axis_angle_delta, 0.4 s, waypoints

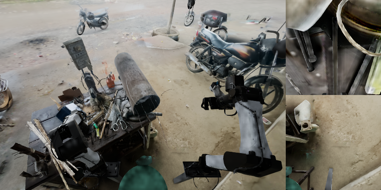R 273 -347 302, 44 3 -90, 3 -100 -2, 95. L 201 443 36, -2 -1 -100, 43 -90 0, 16. Camera -124 41 850, 66 1 -75, 0 -100 -2

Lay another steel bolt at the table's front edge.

right position: 0.0 0.0 0.0
left position: 0.4 0.2 -2.5; rotation: 0.22 -0.72 0.65 1.5; gripper: 1.5
